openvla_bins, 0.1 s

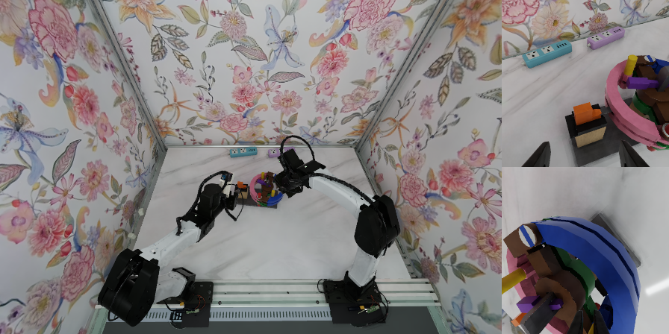R 123 89 901, -27 31 91, 56 82 -11, 8. L -75 89 861, 39 -38 84, 91 32 -27, 52. Camera 892, 0 -63 -77

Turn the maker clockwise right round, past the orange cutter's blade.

126 129 125 128 128 128 23 128 128 128 128 128 128 140
